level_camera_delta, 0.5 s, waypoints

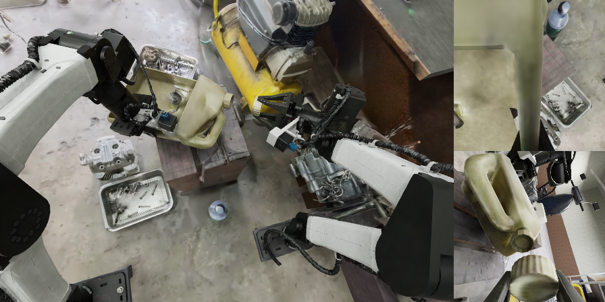R 139 434 279, -93 13 34, 0 -93 36, 44. L -127 508 230, 39 91 -14, -35 1 -94, 8. Camera 928, 12 93 34, 99 -13 0

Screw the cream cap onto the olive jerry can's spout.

R469515517495497501456 L500494500502500500492
